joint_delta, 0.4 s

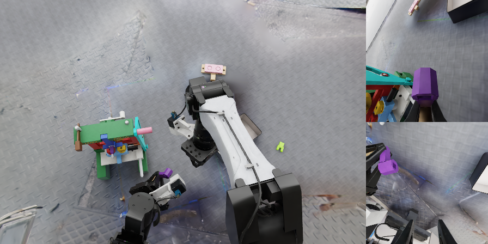R joints -2 111 87 -83 -8 -32, 294 -150 203, -28 15 -95, 44 -86 -27, 33. L joints -34 100 16 50 -3 45, 298 -25 117, 72 -42 -56, -69 -37 -62, 14. Camera 165 -64 875, 34 -10 -93, -29 -96 0

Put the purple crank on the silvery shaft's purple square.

R522467378671380683499 L547500458584467320486
